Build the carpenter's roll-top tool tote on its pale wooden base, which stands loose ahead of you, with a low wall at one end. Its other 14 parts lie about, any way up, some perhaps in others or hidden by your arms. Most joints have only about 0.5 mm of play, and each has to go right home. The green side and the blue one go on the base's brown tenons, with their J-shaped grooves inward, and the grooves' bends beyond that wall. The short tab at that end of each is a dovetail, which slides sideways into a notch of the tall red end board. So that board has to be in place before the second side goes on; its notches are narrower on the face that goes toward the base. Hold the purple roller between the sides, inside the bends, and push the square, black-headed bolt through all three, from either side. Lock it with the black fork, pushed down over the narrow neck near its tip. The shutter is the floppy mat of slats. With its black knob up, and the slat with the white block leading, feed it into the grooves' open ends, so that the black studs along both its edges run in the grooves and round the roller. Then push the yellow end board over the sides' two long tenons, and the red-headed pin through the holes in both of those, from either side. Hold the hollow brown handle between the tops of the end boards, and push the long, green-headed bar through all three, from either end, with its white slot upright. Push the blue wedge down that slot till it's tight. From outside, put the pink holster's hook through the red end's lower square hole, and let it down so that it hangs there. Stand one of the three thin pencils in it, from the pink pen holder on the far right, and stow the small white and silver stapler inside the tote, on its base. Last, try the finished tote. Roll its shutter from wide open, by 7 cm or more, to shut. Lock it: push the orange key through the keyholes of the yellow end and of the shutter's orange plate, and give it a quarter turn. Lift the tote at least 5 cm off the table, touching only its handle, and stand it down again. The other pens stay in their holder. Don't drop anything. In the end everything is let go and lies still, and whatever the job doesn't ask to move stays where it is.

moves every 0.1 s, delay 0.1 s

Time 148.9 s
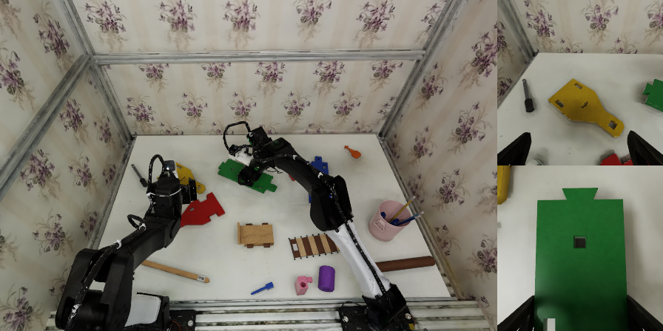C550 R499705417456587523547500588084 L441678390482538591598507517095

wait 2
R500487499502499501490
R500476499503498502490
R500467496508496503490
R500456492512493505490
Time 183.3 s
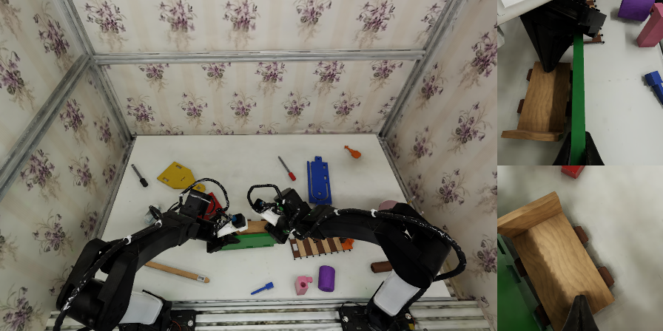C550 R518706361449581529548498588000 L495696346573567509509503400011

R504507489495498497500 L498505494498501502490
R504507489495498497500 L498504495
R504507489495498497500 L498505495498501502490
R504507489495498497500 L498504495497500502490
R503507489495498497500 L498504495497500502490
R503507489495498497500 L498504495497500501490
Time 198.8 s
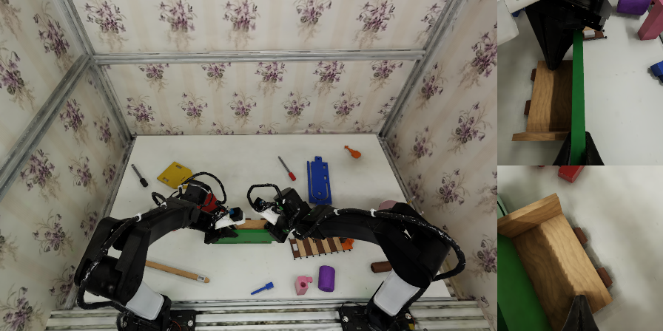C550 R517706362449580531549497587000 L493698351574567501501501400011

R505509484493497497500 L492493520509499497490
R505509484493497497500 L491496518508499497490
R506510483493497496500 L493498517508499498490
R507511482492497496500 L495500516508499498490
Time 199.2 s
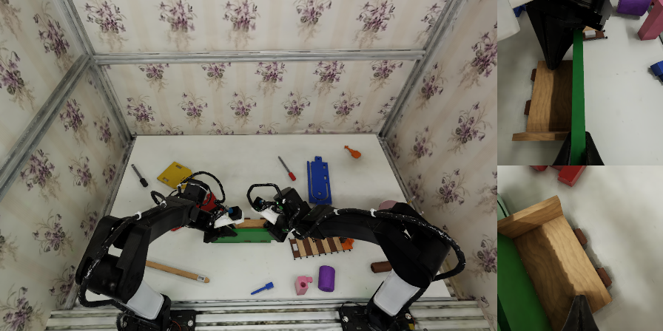C550 R517705363448579532549496587000 L492697352575566501500501400011

R507511481492497496500 L498501515508499498490
R507511481492497496500 L500501515508499498490
R507511482492497496500 L501499515508499498490
R507512482492497496500 L503497516509499498490
R507511482492497496500 L501495516509499498490
R507511481492497496500 L499493517509499498490
R507511481492497496500 L498495517509499498490
R507512481492497496500 L497498516509499498490
R507512481492497496500 L497498516508499498490
R507511482492497496500 L497497516509499498490
R507511481492497496500 L497497516509499498490
R507511482492497496500 L497497516508499498490
R507511482492497496500 L497497516508499498490
R507511482492497496500 L497497516508499498490
R507512481492497496500 L497497516508499498490
R507511481492497496500 L497497516508499498490
R507511482492497496500 L497497516508499498490
R507511482492497496500 L497497516508499498490
R507511481492497496500 L497497516508499498490
R507511482492497496500 L497497516508499498490
R507512481492497496500 L497497516508499498490
R507511482492497496500 L499496521511498498490
R507511482492497496500 L502495526513498498490
R507511481492497496500 L501493525512498498490
R507511481492497496500 L499490525511498498490
R507511482492497496500 L496490524510498498490
R507511481492497496500 L493490523510499498490
R507511481492497496500 L491493520509499498490
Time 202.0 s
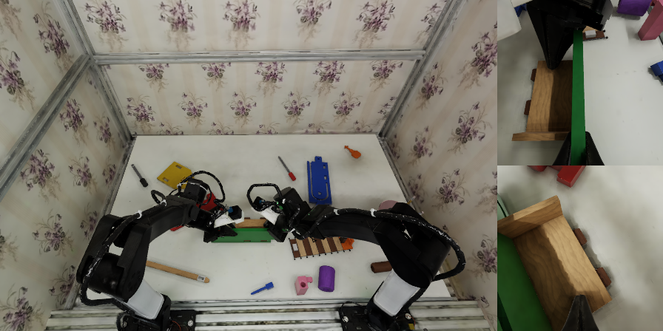C550 R517705363449579533549496587000 L492697352575567500500501400011

R507511481492497496500 L490495518508499497490
R507512480491497496500 L492498516507498497490
R508513479491497495500 L495501515507498498490
R509514479491497495500 L498502514507498498490
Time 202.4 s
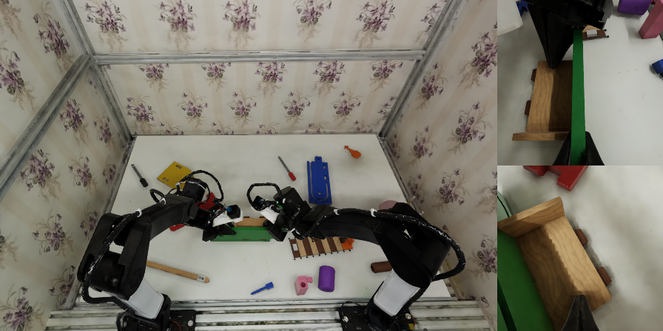C550 R516705364448578533549496587000 L492697353575566500500501400011

R509514479490497495500 L500502514507499498490
R509514479490497495500 L502499515507498498490
R509514479490497495500 L504497515507498498490
R509514479491497495500 L501495516507498498490
R508513479491497495500 L499492516507498498490
R508513479491497495500 L498495516507498498490
R508513479491497495500 L497497516507498498490
R508513479491497495500 L497497515507498498490
R508513479491497495500 L497497515507498498490
R508513479491497495500 L497497515507498498490
R508513479491497495500 L497497515507498498490
R508513479491497495500 L497497515507498498490
R508513479491497495500 L497497515507498498490
R508513479491497495500 L497497515507498498490
R508513479491497495500 L497497515507498498490
R508513479491497495500 L497497516507498498490
R508513479491497495500 L497497515507498498490
R508513479491497495500 L497497515507498498490
R508513479491497495500 L497497515507498498490
R508513479491497495500 L497497516507498498490
R508513479491497495500 L500496521509498498490
R508513479491497495500 L502496526511497498490
R508513479491497495500 L501493526511497498490
R508513479490497495500 L499490525510498498490
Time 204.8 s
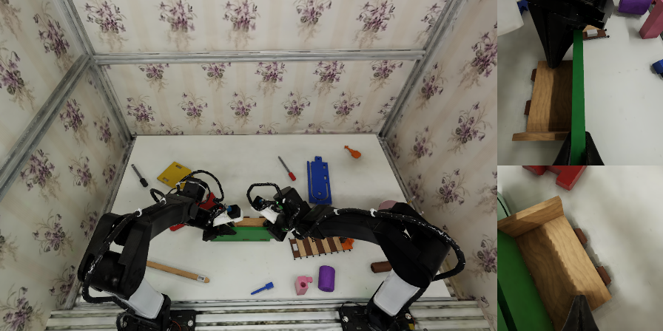C550 R517705364448579534549495587000 L492697353575566500500501400011

R508513478490497495500 L496489523510498498490
R508513478490497495500 L493489522509499498490
R507513478490496496500 L490492521509499498490
R507513478490496496500 L488495519507499497490
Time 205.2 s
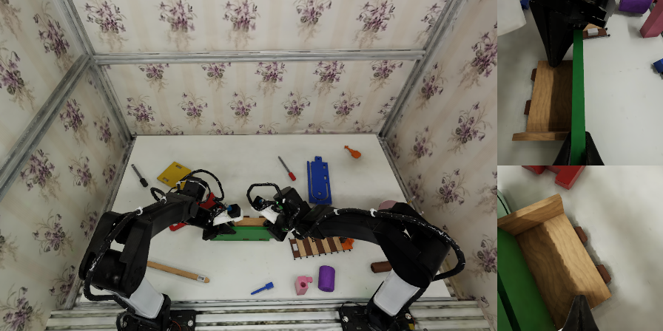C550 R517705364449579534549495587000 L491698354574567500499501400011

R507513478490496496500 L492498516507499497490
R508514477490496495500 L495501514506499497490
R509515476489496495500 L499502513506498497490
R509515476489497495500 L502502513506498497490
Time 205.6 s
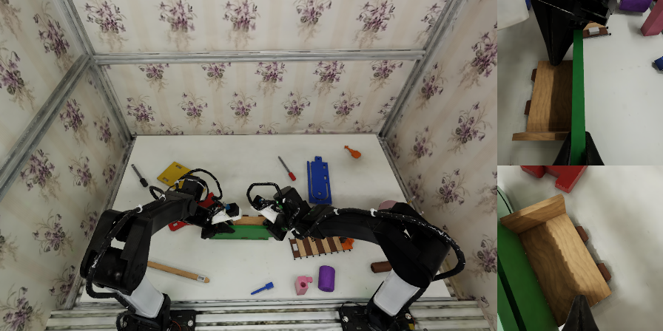C550 R516704364448578534549495587000 L491697355575567500499501400011

R509515476489497495500 L504499514506498497490
R509515476489496495500 L506497514507498497490
R509515476490496495500 L503494515507498497490
R509515476489496495500 L501491515507498497490
R508514476489496495500 L499493515507498497490
R508514476490496495500 L498496514507498497490
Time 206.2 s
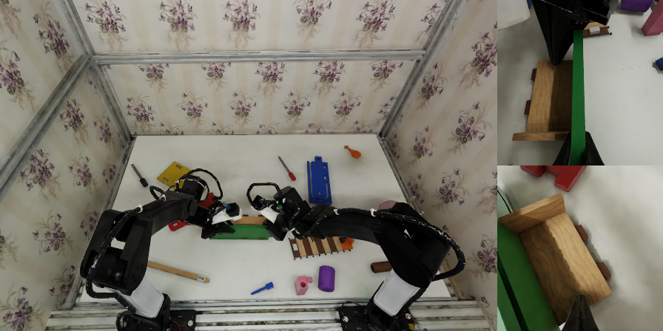C550 R516704364448578534550495587000 L491698355574567500499501400011

R508514476489496495500 L498497514507498497490
R508515476490496495500 L498497514507498497490
R508515476490496495500 L498496514507498497490
R508515476489496495500 L498496514507498497490
R509515476489496495500 L498496514507498497490
R508515476489496495500 L498496514507498497490
R508514476490496495500 L498496514507498497490
R508514476490496495500 L498496514507498497490
R508514476490496495500 L498496514507498497490
R508514476489496495500 L498496514507498497490
R508515476489496495500 L498497514507498497490
R508515476490496495500 L498496514507498497490
R508514476490496495500 L498496514507498497490
R508514476490496495500 L498496514507498497490
R508515476489496495500 L500497508506498498490
R508514476490496495500 L503497503505498498490
R508514476490496495500 L504497498505498499490
R508514477490496495500 L505497493504498499490
R508514477490496495500 L507498488502498499490
R508514477490496495500 L508498484
R508514477490496495500 L508498485
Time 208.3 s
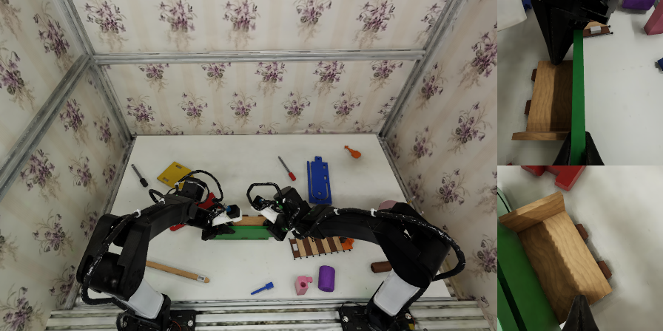C550 R517705364448579534550495587000 L491697354574567504502504400011

R508514477490496495500 L508499484498500499490
R508514478490496495500 L508499482
R508514477490496495500 L508500479497500499490
R508514477490496496500 L508500480497501499490
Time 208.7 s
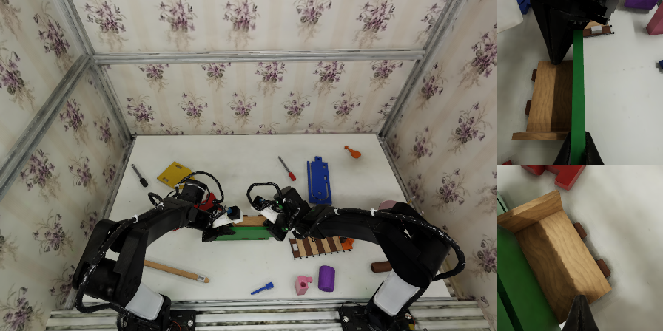C550 R517705364449579534549495587000 L491697353573568507504506400011

R507513478490496496500 L509500478496501499490
R507513478490496496500 L509501477494502498490
R507513478490496496500 L510502474494502498490
R507513478490496496500 L510502473494503498490
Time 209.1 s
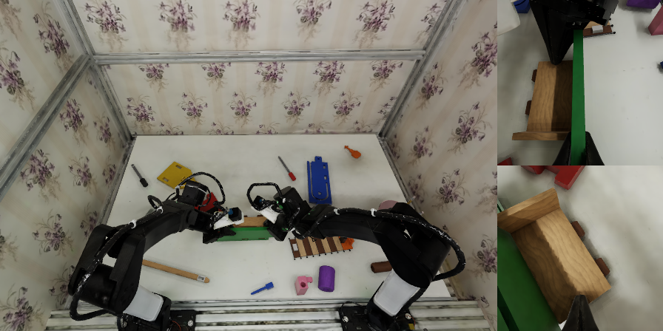C550 R517705364449579534550495587000 L491697352572569508505507400011

R507513478490496496500 L509502474494503498490
R506513478490496496500 L509502475493504498490
R506513478491496496500 L509503475493505497490
R506513478491496496500 L508503475493505497490
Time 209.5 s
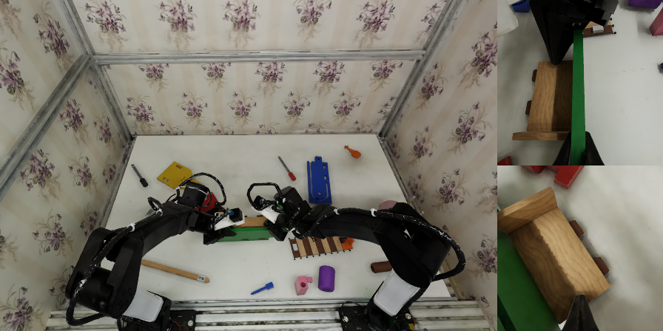C550 R517705364449579534550495587000 L492697352571570510507507400011

R506513478491496496500 L508503476493505497490
R506513478491496496500 L508503476493505497490
R506513478491496496500 L508503476493505497490
R505513478491496496500 L507503478493505497490
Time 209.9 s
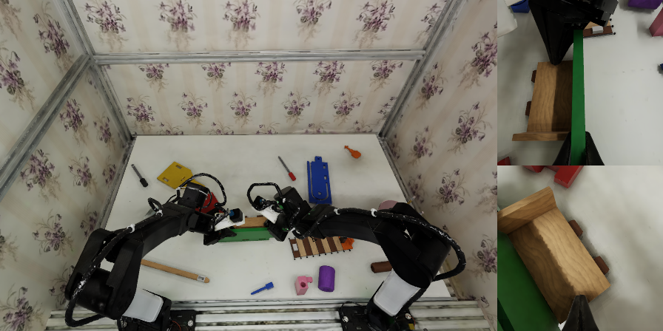C550 R518705363450580533550496587000 L493697351572569509506507400011

R504511480492496497500 L504502482494504498490
R502508484494497498500 L501501486494503498490
R502508485494497498500 L501501487494502498490
R502507487495497499500 L500501489495502499490
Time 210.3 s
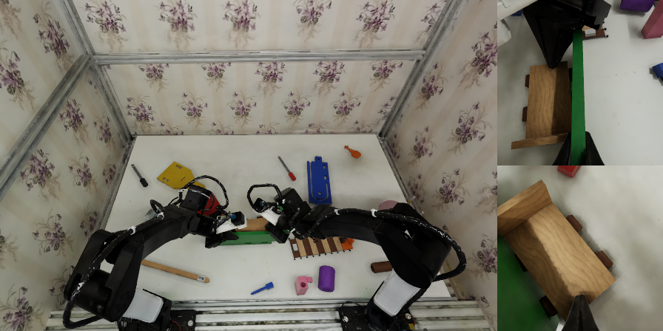C550 R518706362450581530549497587000 L494697349573569507504505400011

R502507489495498499500 L500500493497502499490
R503507490496498498500 L499499497
R503507492496499498500 L497500502
R503507492496499498500 L496501505502498502490
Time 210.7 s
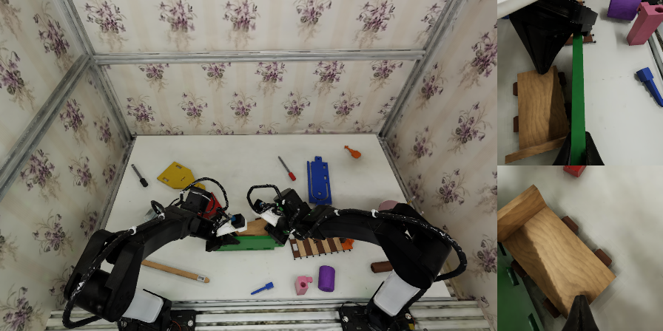C550 R518706360449581529548499588000 L495697345575566501502500400011

R504507492496499498500 L496501505502499502490
R504507492496499498500 L496501504502499502490
R503507492496499498500 L497501504502499502490
R504507492496499498500 L497501504502499502490
R504507492496499498500 L497501503
R503507492496499498500 L497501503
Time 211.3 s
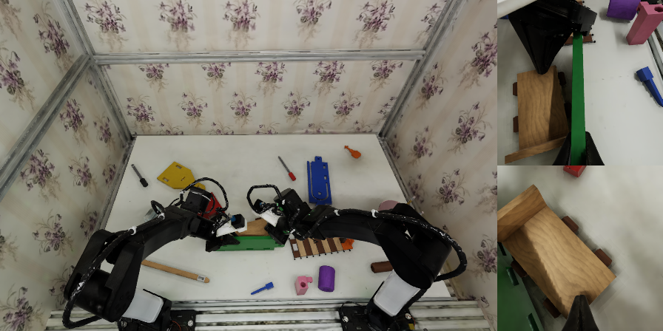C550 R518706360449581529548499588000 L495697345575566501501500400011

R504507492496499498500 L498501503
R504507492496499498500 L498502503
R504507492496499498500 L498502503
R503507492496499498500 L498502503
R504507492496499498500 L498502502500498502490
R504507492496499498500 L498502502500497502490
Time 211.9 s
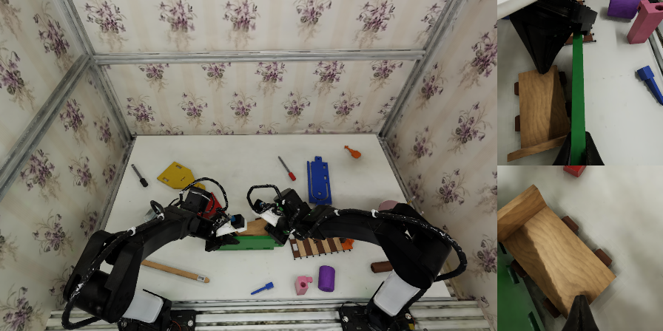C550 R518706360449581529548499588000 L494697345574567502501501400011

R504507492496499498500 L499501501500496501490
R503507492496499498500 L500501500499496501490
R504507492496499498500 L500502500500496500490
R503507492496499498500 L501503499500496500490
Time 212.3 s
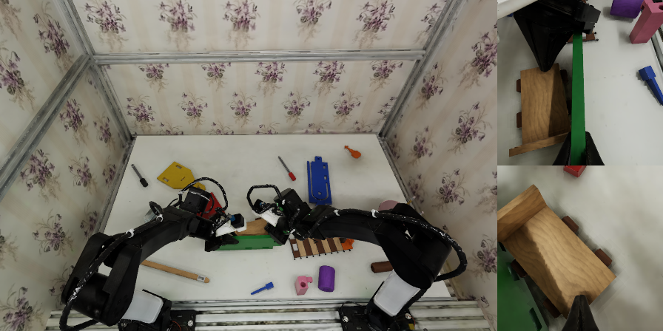C550 R518706360449581529547499588000 L494696345574568503504500400011

R503507492496499498500 L501503499501496500490
R504507492496499498500 L501503500501496500490
R504507492496499498500 L502503500500496500490
R503507492496499498500 L502503500500497500490
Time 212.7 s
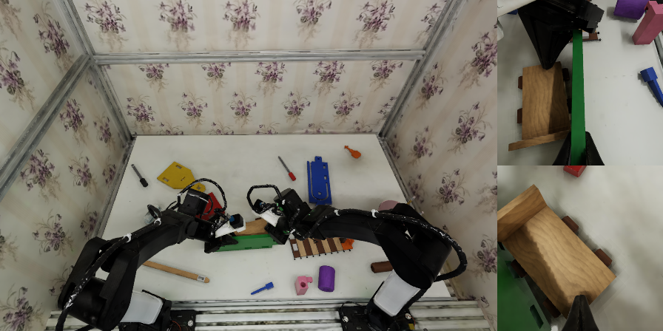C550 R518706360449581529547499588000 L493697345574567506508500400011

R503507492496499498500 L502503500501497500490
R503507492496499498500 L502503500501497500490
R504507492496499498500 L502502499501497500490
R504507492496499498500 L502501499500497500490
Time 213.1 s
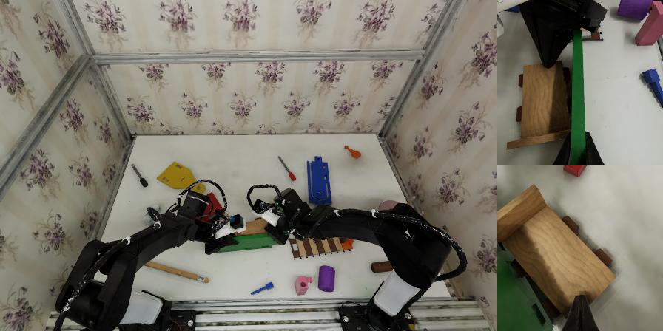C550 R518706360449581529547499588000 L494697345573567508511501401011

R503507492496499498500 L502501499500496500490
R504507492496499498500 L502501499500496500490
R504507492496499498500 L502501499500497500490
R503507492496499498500 L502502499500497500490
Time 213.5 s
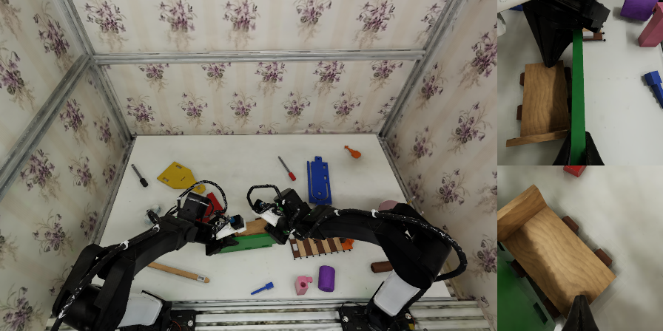C550 R518706360449581529547499588000 L494697344573568511514501401011

R504507492496499498500 L502502499500497499490
R504507492496499498500 L502501499500496499490
R503507492496499498500 L502500499500497499490
R504507492496499498500 L502500499500497499490
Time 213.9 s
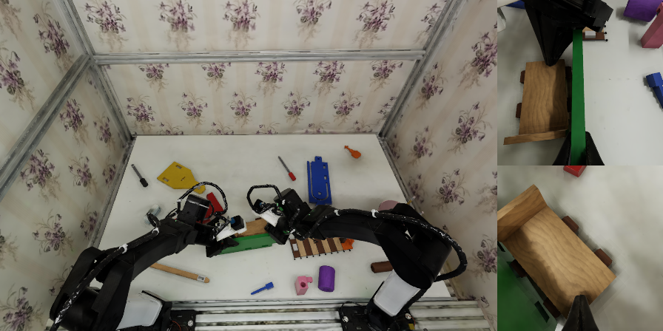C550 R518706360449581529547499588000 L494697344573568513517501401011

R504507492496499498500 L502500500501497499490
R503507492496499498500 L502500500501497499490
R503507492496499498500 L502499500501497500490
R503507492496499498500 L502499500500496499490
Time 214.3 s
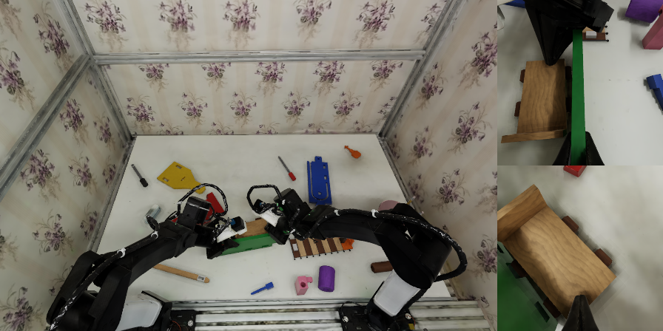C550 R518706360449581529547499588000 L494698343572568515520501402011

R504507492496499498500 L501500500500496499490
R503507492496499498500 L501500501501496499490
R504507492496499498500 L500500501500496499490
R503507492496499498500 L501500501500495499490
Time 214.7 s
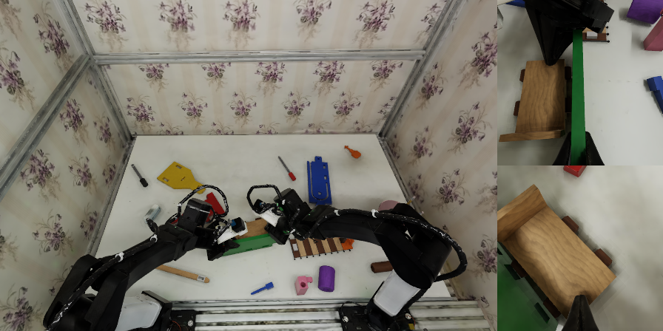C550 R518706360449581529547499588000 L494698343572567517521502402011

R504507492496499498500 L500500501499495499490
R503507492496499498500 L500500501499495499490
R504507492496499498500 L500500502499495499490
R504507492496499498500 L500500503499496499490
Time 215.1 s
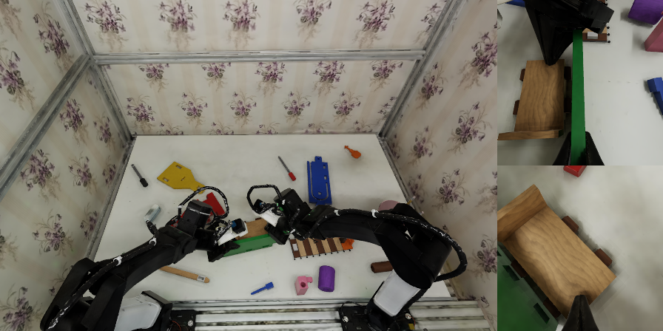C550 R518706360449581529547499588000 L494698342572567519523502403011

R503507492496499498500 L500500503499496499490
R503507492496499498500 L500500503499497499490
R504507492496499498500 L500500503499497499490
R503507492496499498500 L500500503
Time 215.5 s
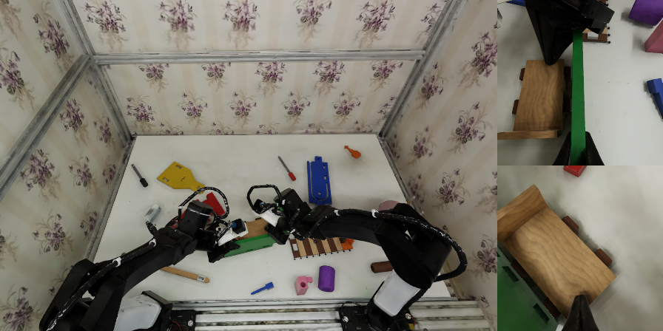C550 R518706360449581529547499588000 L495698342571567519524502403011

R504507492496499498500 L500500503
R504507492496499498500 L500500503
R503507492496499498500 L500500502
R503507492496499498500 L500500502
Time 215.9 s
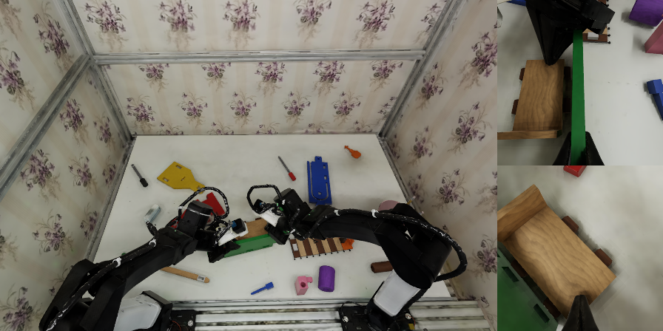C550 R518706360449581529547499588000 L495698342572567519525501403011

R503507492496499498500 L500500503
R503507492496499498500 L500500503
R504507492496499498500 L500500503
R503507492496499498500 L499500505500498499490
R503507492496499498500 L499500507500496499490
R504507492496499498500 L499500507500497499490
R504507492496499498500 L499500506500497499490
R504507492496499498500 L499500506500497499490
R504507492496499498500 L499500507500497499490
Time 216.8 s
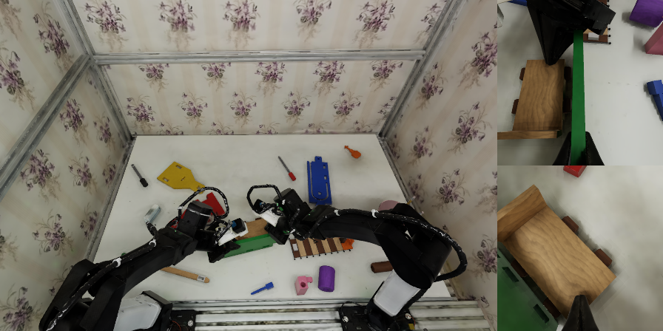C550 R518706360449581529547499588000 L495698342572567519525501403011

R504507492496499498500 L499500506
R504507492496499498500 L499500506
R504507492496499498500 L499500506
R504507492496499498500 L499500506
R503507492496499498500 L499500506
R504507492496499498500 L499500506
R504507492496499498500 L499500506
R504507492496499498500 L499500506
R504507492496499498500 L499500506
R504507492496499498500 L500498505
R504507492496499498500 L501497503501499500490
R503507492496499498500 L502496502
R504507492496499498500 L502496502
R503507492496499498500 L502498503
R503507492496499498500 L501499505
R503507492496499498500 L501499505
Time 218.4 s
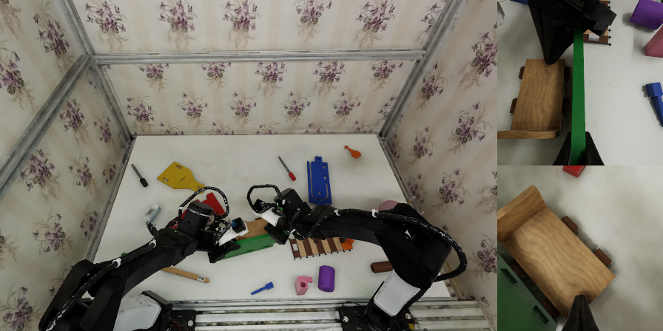C550 R518706361449581529548498588000 L495698342572567519527499404011

R503507492496499498500 L501499505
R503507492496499498500 L501499505
R503507492496499498500 L501499505
R503507492496499498500 L501499505
R503507492496499498500 L501499505
R503507492496499498500 L501499505
R503507492496499498500 L501499505
R503507492496499498500 L501499504
R503507492496499498500 L501499504
R503507492496499498500 L501499505
R503507492496499498500 L501499505
R503507492496499498500 L501499505
R503507492496499498500 L501499504
R503507492496499498500 L501499504
R503503494497499498500 L501499505
R503498497498500499500 L501499505
R502493500499500500500 L501499505
R501488504500500500500 L501499504
R499488504499498499500 L501499504
R496487505498496498500 L501499504
R493487507498494498500 L500499505
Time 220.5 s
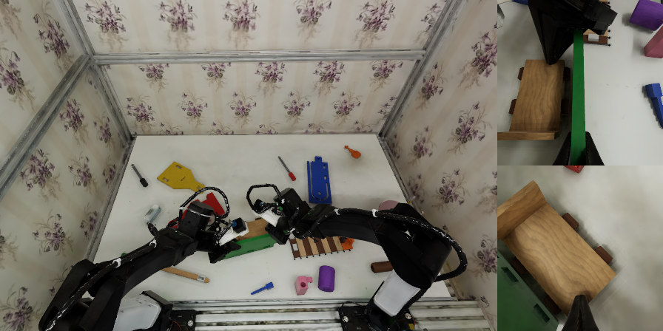C550 R518706360451583527547499588000 L495698342572567519527499404011

R490487509498492498500 L500499504
R488487509498491499500 L500498504503501501490
R487487510498490500500 L499497503503501501490
R485486511499490501500 L499497502503502501490
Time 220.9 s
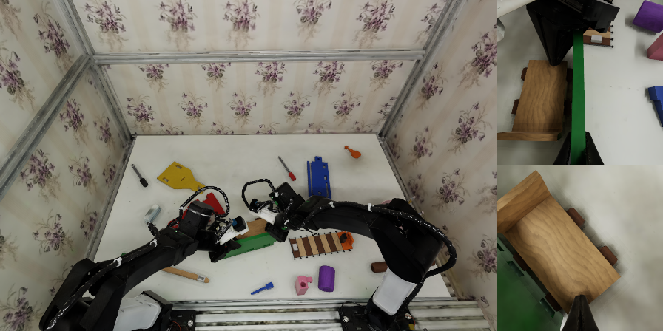C550 R518706360457589517540502591000 L495697343572567521529499404011

R484486512499490501500 L499497500
R482486512499490501500 L500497499
R481486513500490502500 L500497497
R481486515500490502500 L500498497
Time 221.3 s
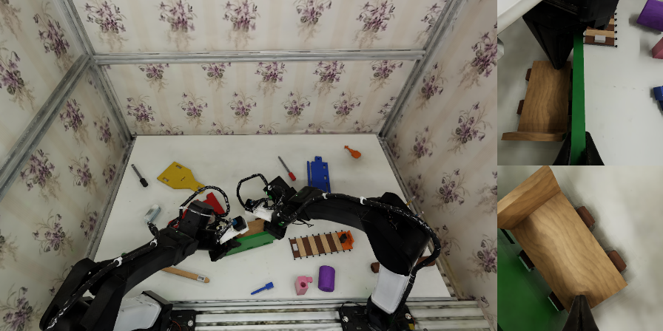C550 R517706359461592507533506594000 L495697344571567523529501404011

R480486516501490503500 L500498496
R479486517501490503500 L500499496
R479486517502490503500 L500500496
R477486518502490503500 L501500496
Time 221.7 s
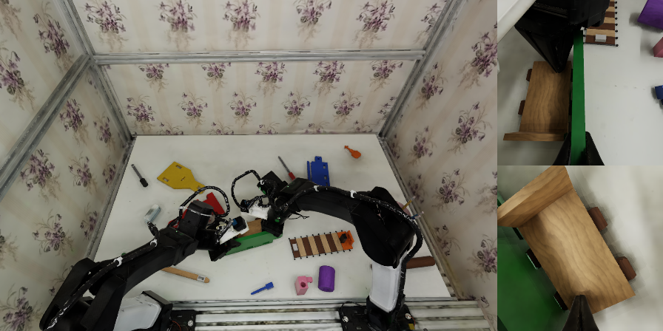C550 R515707359468595495525513596000 L495697344571567523528503404011

R476486519503489504500 L501499496
R475485519503489504500 L501499495
R475486519504489505500 L501499495
R474486520504489505500 L501500495
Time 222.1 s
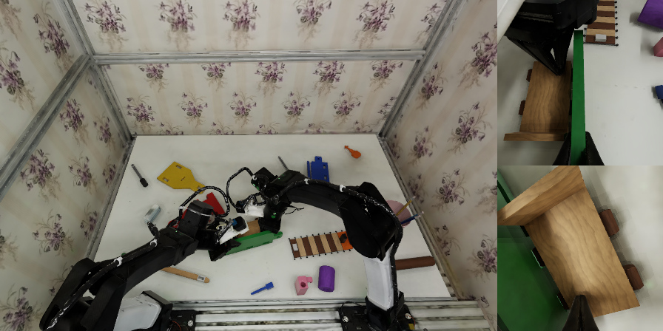C550 R514707358475596485517520597000 L495697344571567523528503404011

R473485521505489506500 L501500496
R472485523505489506500 L501500496
R472485524506490506500 L501499496
R472485525506490506500 L501500496
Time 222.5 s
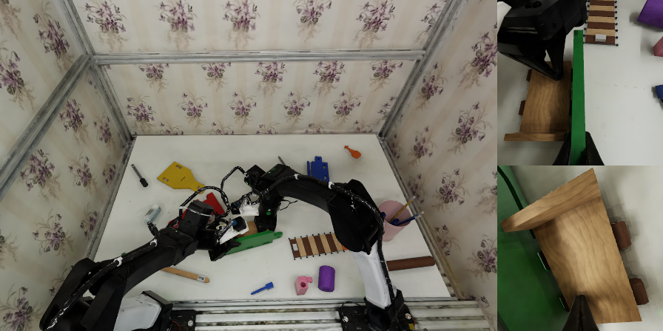C550 R512707358481596477510525596000 L495697344571567523528503404011

R473485525506490507500 L501500496
R476489525507492508500 L500500497
R479493524509495510500 L499500498
R480495524510497511500
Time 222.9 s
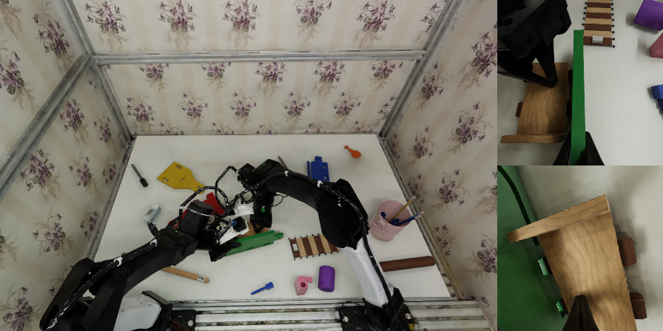C550 R510707358487595471503530595000 L495697343572566521527502404011

R480497525511498511500
R480499525511499511500
R480501525511499511500
R481504524510499510500
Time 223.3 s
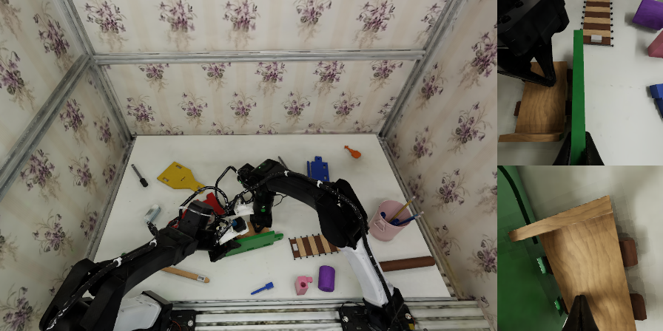C550 R510707358487595471502530595000 L495697343572567521527501404011

R482506524510499509500
R483508523510499508500
R485510523509499507500
R485510523509499507500
R485510523509499507500
R485510523510499507500
R485510523510499507500
R484510523509499507500
R485510523509499507500
R485510523509499507500
R484510523509499507500
R484510523509499507500
R485510523509499507500
R485510523509499507500
R484510523510499507500
R485510523509499507500
R500500500500500500500
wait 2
R498501504
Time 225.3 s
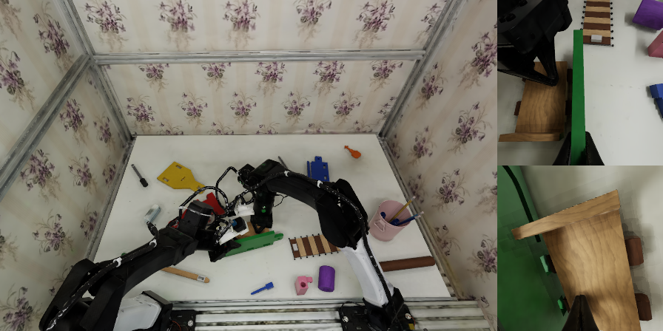C550 R511707356488594468503533595000 L495697343572567521527501404011

R496501507503500502500
R495500510504500502500
R494500510505500502500
R495500510505500502500
R496502509504500502500 L499500501
R497504508503500501500 L498500502
R497505508503500501500 L498500502
